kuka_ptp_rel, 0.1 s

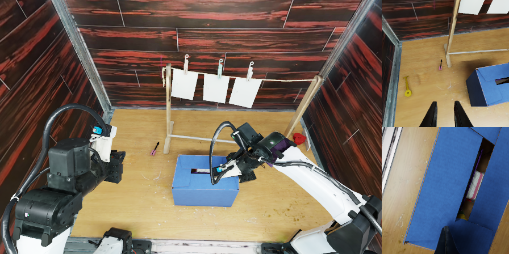R joints 41 86 84 -72 -15 -69, 221 -77 215, 4 37 -93, 94 30 16, 0. L joints -8 49 88 -75 2 0, 194 271 390, 80 -15 -58, -18 -98 1, 23. Camera -101 53 893, 63 2 -78, 3 -100 0

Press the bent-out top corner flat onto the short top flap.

R: PTP_REL {A1 0.10, A2 -0.02, A3 -0.11, A4 0.01, A5 0.03, A6 0.10}
L: GRIP(24.3)
